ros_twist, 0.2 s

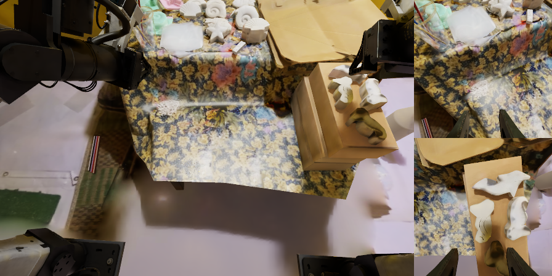R 357 -287 258, 31 -1 -95, -10 -100 -2, 54. L 376 161 236, 65 -24 -72, -35 -94 -1, 34. Camera 59 -9 551, 44 5 -90, 6 -100 -3

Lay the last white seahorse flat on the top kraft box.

right_twist: {linear: {x: -0.041, y: -0.006, z: 0.091}, angular: {x: -0.03, y: -0.43, z: -0.01}}
right_gripper: {position: 0.055}
left_twist: {linear: {x: 0.000, y: 0.000, z: 0.000}, angular: {x: 0.00, y: 0.00, z: 0.00}}
left_gripper: {position: 0.034}
